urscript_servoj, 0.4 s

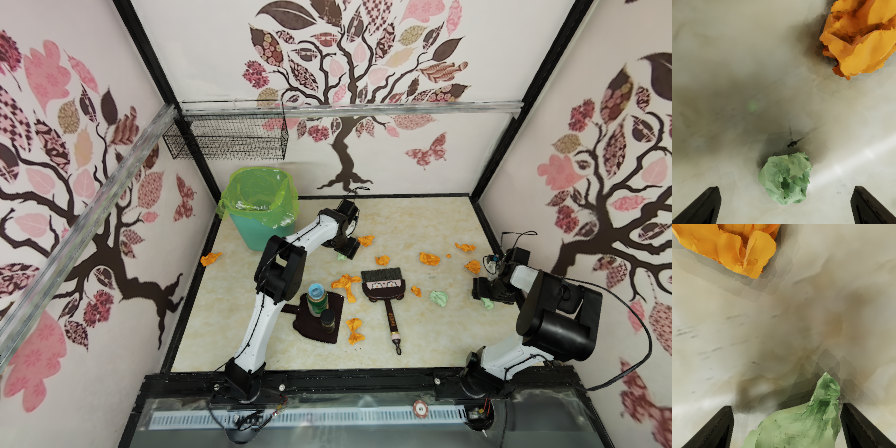R joints -29 92 43 -27 -3 -17, 260 -443 21, 24 -8 -97, -22 -98 3, 70. L joints -31 135 112 -51 0 1, 441 35 42, 22 -12 -97, -54 -84 -1, 82. Camera -125 56 888, 63 0 -77, -2 -100 -1
servoj([-0.5129, 1.5975, 0.7487, -0.4692, -0.0477, -0.2896]) # right
rq_move(61) # right
servoj([-0.5448, 2.3608, 1.9531, -0.8974, 0.0038, 0.0122]) # left
rq_move(27) # left

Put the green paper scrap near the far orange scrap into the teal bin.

servoj([-0.5008, 1.5958, 0.7273, -0.4718, -0.0714, -0.3007]) # right
rq_move(60) # right
servoj([-0.5457, 2.4082, 1.9217, -0.8417, 0.0149, -0.0002]) # left
rq_move(25) # left
